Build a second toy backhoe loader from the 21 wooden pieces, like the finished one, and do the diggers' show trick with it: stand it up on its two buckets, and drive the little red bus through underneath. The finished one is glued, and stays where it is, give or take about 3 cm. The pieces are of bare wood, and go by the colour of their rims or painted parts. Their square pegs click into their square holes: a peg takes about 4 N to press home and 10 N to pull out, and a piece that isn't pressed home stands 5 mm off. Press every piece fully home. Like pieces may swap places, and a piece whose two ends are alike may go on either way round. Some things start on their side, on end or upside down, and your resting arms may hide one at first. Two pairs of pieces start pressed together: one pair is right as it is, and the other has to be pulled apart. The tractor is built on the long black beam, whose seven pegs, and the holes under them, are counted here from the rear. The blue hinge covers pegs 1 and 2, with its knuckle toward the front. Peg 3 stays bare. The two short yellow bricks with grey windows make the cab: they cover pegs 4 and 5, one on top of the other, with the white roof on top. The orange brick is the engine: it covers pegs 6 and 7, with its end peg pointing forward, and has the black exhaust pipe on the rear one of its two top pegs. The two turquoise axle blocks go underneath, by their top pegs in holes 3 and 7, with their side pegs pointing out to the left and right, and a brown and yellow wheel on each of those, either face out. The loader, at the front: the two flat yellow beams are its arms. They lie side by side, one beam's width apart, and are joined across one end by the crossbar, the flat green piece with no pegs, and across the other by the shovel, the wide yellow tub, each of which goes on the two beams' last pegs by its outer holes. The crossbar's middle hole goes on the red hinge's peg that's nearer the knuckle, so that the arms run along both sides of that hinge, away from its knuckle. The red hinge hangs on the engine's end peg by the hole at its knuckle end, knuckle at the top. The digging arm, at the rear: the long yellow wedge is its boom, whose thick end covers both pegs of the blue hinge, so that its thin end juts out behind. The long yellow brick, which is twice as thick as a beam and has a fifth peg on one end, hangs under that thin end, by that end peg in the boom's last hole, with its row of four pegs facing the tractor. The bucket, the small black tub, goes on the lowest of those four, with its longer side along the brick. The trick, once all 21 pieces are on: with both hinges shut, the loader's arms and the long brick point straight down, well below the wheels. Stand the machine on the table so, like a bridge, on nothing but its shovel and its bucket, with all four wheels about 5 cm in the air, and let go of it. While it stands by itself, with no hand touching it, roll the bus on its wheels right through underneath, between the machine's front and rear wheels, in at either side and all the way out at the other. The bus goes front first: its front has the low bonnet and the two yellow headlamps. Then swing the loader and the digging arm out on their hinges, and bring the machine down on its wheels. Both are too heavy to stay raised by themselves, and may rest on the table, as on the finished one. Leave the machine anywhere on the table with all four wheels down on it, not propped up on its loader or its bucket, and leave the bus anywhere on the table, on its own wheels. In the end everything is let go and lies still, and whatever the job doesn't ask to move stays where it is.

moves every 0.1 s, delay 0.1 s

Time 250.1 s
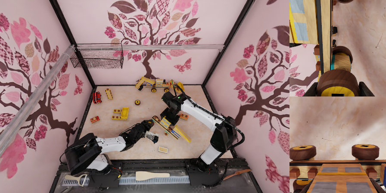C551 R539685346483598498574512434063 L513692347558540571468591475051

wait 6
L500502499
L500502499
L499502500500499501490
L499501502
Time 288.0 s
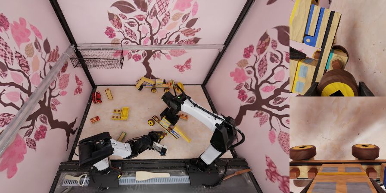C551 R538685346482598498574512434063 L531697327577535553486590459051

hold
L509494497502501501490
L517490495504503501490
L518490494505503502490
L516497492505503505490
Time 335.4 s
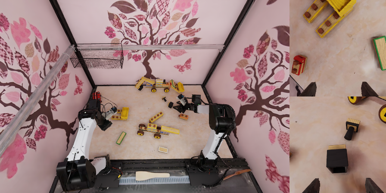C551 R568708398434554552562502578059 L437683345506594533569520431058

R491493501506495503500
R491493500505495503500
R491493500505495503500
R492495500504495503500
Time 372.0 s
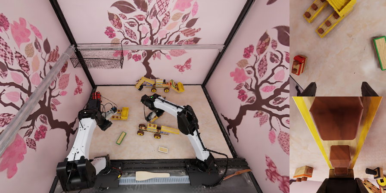C551 R534705376539588528441500580031 L437683345506594533569520431059

R501506502
R500506503
R499506503
R499506502
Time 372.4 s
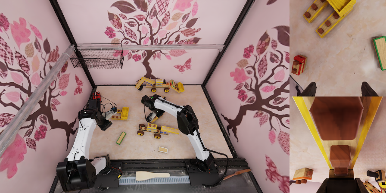C551 R534707377539588528441500580031 L437683345506594533569520431059

R499507502
R499506501
R499504501
R499502501
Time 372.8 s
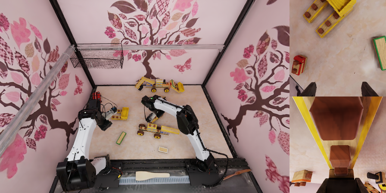C551 R534708377539588528441500580031 L437683345506594533569520431059

hold
hold
hold
hold
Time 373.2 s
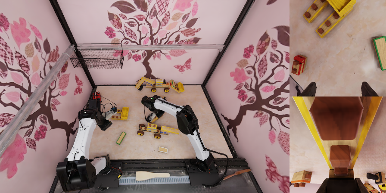C551 R534709377539588529441500580031 L437683345506594533569520431059

hold
R500500500500501500529 L511501496500503500500
R500500500500501500529 L521502492501507499500
R500500500500501500520 L533506487500510498500
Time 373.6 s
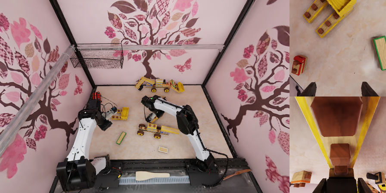C551 R534709377539588529441500580058 L439683344507594533567521429059

L539511483499511498500
L538513484498510498500
R496493499 L537514485497509498500
R493486499501500501500 L536514487497508498500
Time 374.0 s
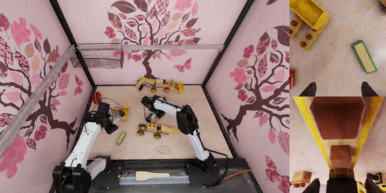C551 R534709377539588528441500580059 L452686339514594530555518418059

R490480498502499502500 L538515487497508498500
R492483497 L526512491498505499500
R492483495 L526512491498505499500
R490480493 L529513490498506500500
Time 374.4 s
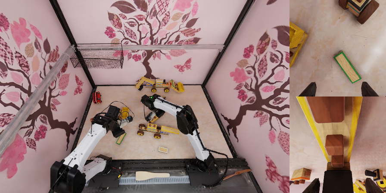C551 R534706378539588529441500581059 L463689335519595526546515412059

R488477492 L537515487497508500500
R491482492 L527513490498505500500
R492480491501501502500 L525513492498504500500
R492476491501502503500 L528513491498506500500
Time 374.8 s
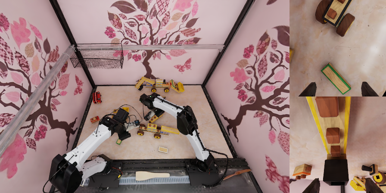C551 R531702376538588530441499580059 L473692331523595521536512407059

R489469491502503504500 L536515488498509501500
R490475491501502504500 L527513491498506501500
R496478493501505506500 L528510494499505500500
R502480495502507508500 L532507495500505499500
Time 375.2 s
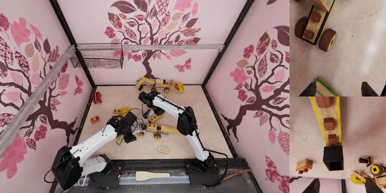C551 R529695376537588531443495582059 L484696327525596516525510404059

R503475499504510512500 L541506493500508498500
R501474500504508512500 L535502496501506497500
R503472502505509514500 L537500499501506497500
R503473502505510515500 L540501496501507497500
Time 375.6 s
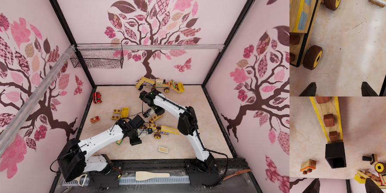C551 R531693377535589530449491586059 L493699323526596512515508401059

R502476503506511517500 L546505491500510498500
R500480501505509514500 L536504493500507498500
R499483502505509515500 L535504494499507498500
R497483504506509516500 L538505492499508498500
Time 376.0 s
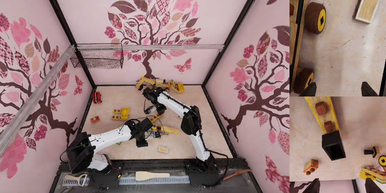C551 R534690378531590530458484590059 L504702319526596507504507400059

R498482506507511518500 L545507487498511498500
R496480506507509516500 L536505488498509498500
R495480507508509517500 L535505489498508498500
R495481506508509518500 L537506488497509498500
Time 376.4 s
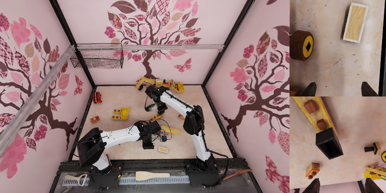C551 R535688380526591531468477592059 L514705316526597503494505400059

R496482507508510520500 L544509485497512499500
R497479511510513523500 L546511481496514500500
R497478514511515525500 L544511481497514500500
R496478516512516527500 L533514486497511500500
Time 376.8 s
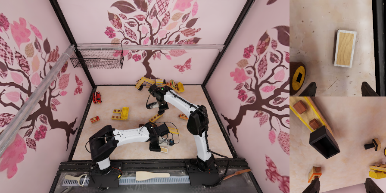C551 R538688381520592532480472594059 L526708312525597498484502401059

R495478517512516528500 L521518489498507500500
R494478518513516529500 L510514493498504500500
R493477519514516529500 L507508495499503499500
R492476520514516530500 L505503496
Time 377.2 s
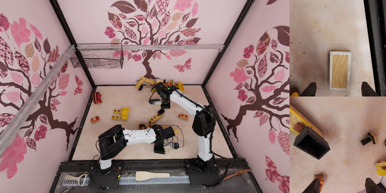C551 R541687385510593536502463593059 L532713310524597495478501402059

R491474522515516531500 L504503495
R491473523515515531500 L503503495
R491472523515514531500 L502503495
R491471524515514532500 L502503495
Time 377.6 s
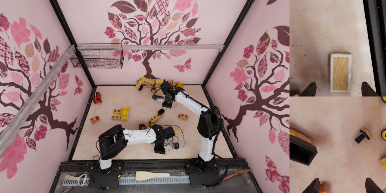C551 R545687390499590544528458587059 L533713309525597495477501403059

R491471524516514532500 L501503497
R491470525516513532500 L501501499
R491469526517512533500
R490469528518512533500
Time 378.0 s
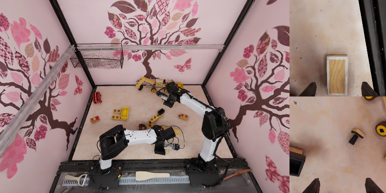C551 R548688394489586551550461577059 L533713308525597494475500403059

R491468528518511533500
R490471529518510533500
R490473530518510534500
R492476530519509534500
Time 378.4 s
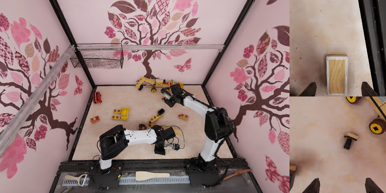C551 R551692399480579558568469566059 L533713308525597494475500403059

R492477531519509534500
R492482532521508534500
R491488533522507534500
R490499530520504531500
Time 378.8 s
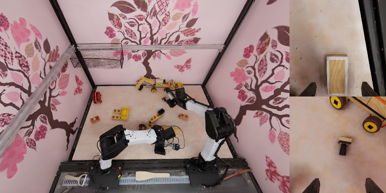C551 R554697404472567568583481553059 L533713308525597494475500403059

R489507527518502527500
R488502525518500523500
R487487522518499518500
R487481521518498516500
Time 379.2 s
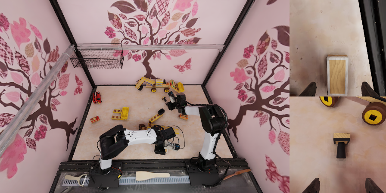C551 R555711407466560572588493547059 L533713308525597494475500403059

R488479519517498515500
R489484516515498514500
R491488513512498512500
R490484511512497511500
